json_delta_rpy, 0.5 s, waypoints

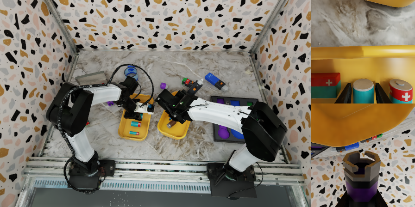R 309 -127 155, 79 -37 -48, 54 79 29, 35. L 261 109 18, -6 -39 -92, -99 13 1, 35. Camera -136 0 842, 50 3 -87, 3 -100 -2

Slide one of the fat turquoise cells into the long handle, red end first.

{"right": {"position": {"x": -11.4, "y": 10.3, "z": -3.0}, "rotation": {"roll": 20.9, "pitch": 17.0, "yaw": -9.2}, "grip": 0.23}, "left": {"position": {"x": -2.6, "y": 2.7, "z": 2.3}, "rotation": {"roll": 0.4, "pitch": 0.5, "yaw": 0.1}, "grip": 0.13}}
